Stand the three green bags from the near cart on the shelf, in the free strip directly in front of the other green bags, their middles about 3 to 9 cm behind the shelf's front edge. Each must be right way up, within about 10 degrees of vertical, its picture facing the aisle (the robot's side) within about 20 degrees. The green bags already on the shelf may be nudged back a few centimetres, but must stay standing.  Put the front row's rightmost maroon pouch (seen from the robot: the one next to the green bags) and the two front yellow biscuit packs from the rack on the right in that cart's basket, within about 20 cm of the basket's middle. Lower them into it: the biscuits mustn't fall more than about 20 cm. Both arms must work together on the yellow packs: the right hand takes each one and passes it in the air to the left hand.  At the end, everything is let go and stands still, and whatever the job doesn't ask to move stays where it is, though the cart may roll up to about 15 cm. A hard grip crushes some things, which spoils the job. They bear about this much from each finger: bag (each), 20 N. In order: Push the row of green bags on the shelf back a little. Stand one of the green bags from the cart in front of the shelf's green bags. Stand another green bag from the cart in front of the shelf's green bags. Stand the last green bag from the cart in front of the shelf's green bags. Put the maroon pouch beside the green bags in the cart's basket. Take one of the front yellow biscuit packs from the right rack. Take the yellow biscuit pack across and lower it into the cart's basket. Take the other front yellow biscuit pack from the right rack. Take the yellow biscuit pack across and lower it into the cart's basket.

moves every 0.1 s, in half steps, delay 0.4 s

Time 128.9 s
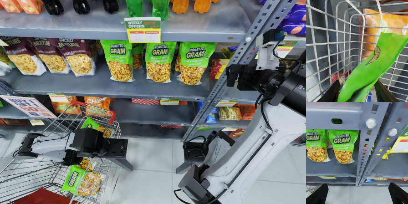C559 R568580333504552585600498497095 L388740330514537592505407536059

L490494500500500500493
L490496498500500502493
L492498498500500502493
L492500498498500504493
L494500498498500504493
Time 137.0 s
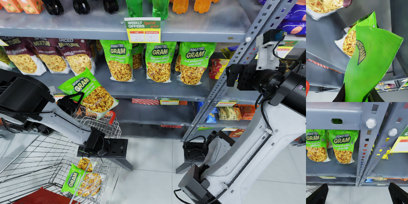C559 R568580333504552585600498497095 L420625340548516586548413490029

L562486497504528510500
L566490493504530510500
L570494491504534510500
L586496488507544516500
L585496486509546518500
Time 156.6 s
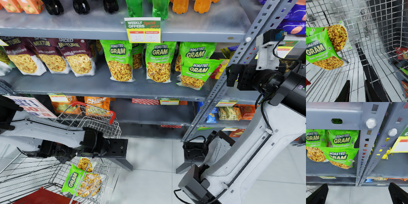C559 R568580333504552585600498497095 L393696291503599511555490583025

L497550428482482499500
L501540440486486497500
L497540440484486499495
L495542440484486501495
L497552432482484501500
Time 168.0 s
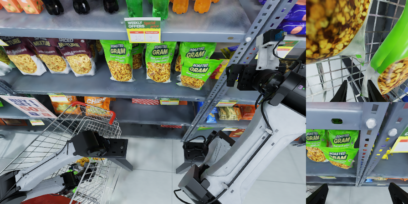C559 R568580333504552585600498497095 L403749282513588546523452585034

L503480568528496495520
L505482570528496495512
L505486570526494493514
L503490564524494493508
L498492548520492495500
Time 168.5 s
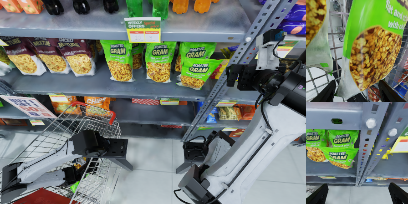C559 R568580333504552585600498497095 L406747295519579558523439575074

L494492542518492497500
L494492536518490497500
L494492536518492497500
L493492530514492497500
L495490528514494497500
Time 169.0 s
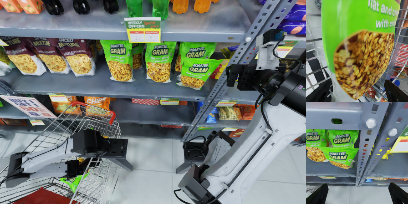C559 R568580333504552585600498497095 L408747305524572565523430568090

L495490528514494497500
L495492530516494497500
L495492530516494495500
L495490526514494495500
L495488520512494497500
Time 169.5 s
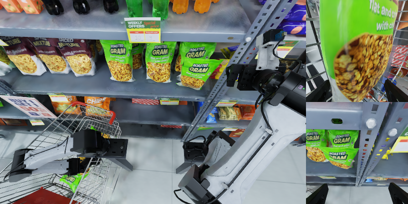C559 R568580333504552585600498497095 L408747309525568569522427564090

L495486514510492498500
L495488512510492498500
L495488512508492498500
L494490510508494498500
L496490508506494500500
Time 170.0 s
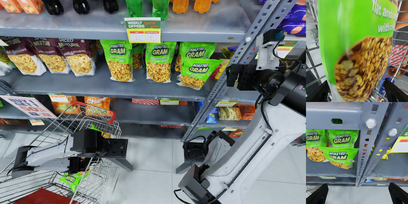C559 R568580333504552585600498497095 L409748312526565571522424561090

L496494506506496500500
L498496504
hold
hold
hold
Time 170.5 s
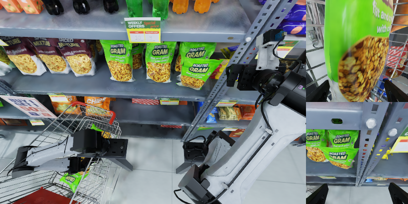C559 R568580333504552585600498497095 L408747313525563573520423560090

hold
L488502499502504498500
L474504499506508498500
L466504508510510498500
L469500515514512497500
L487496527516510495500
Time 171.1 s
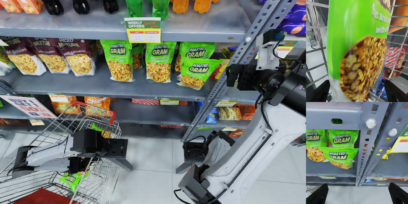C559 R568580333504552585600498497095 L408746314524562575519421559090

L500492534518508495500
L512486540518506491500
L514486541518504493500
L512478542520502493500
L510470540520500493500
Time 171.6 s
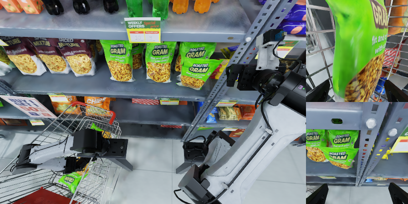C559 R568580333504552585600498497095 L401747316528555578519417552090

L505456530518498495500
L505440526516498495500
L505424524516496493500
L501416522514498495500
L489422519512498499500
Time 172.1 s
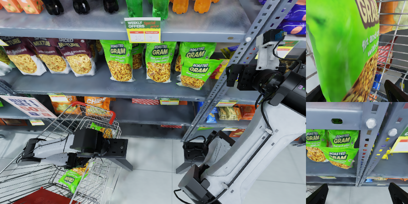C559 R568580333504552585600498497095 L404745322533547582517412544090

L481428517510500504500
L483448525508502506500
L487466533508502508500
L488486537506500508500
L486500535506498508500
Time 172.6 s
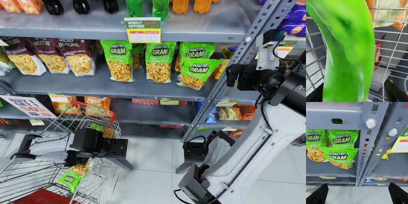C559 R568580333504552585600498497095 L408733326534538586510408537091

L481506531504498508500
L481506521502498510500
L486514511500502510495
L488522501496504510495
L490524498496504510493
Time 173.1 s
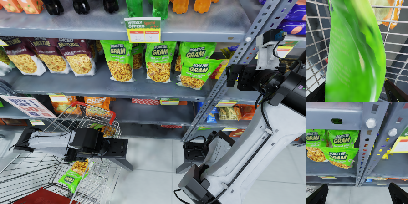C559 R568580333504552585600498497095 L409728331535534587508406533090

L494524494496504508493
L498526492496504506493
L498526492496504506493
L500522494496506506493
L502516496496508506493
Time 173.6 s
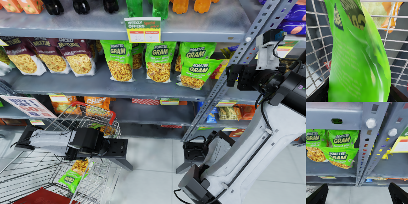C559 R568580333504552585600498497095 L407729333533532589509405531083

L504512496494508506493
L504512496494508506493
L504510498494508504493
L502510498494506504493
L502508498496506504493
